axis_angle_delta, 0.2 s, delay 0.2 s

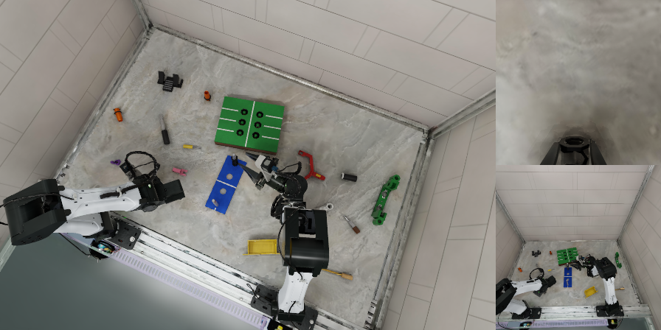R 358 -22 126, 17 99 2, -99 17 1, 38. L 171 254 19, 23 45 -86, 88 -47 -1, 21. Camera 128 -128 1012, 24 10 -97, 40 -92 0

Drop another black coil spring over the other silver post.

right position: 0.0 0.0 0.0; gripper: 3.8
left position: -0.9 0.7 1.7; rotation: 0.48 0.87 -0.04 3.2; gripper: 1.6
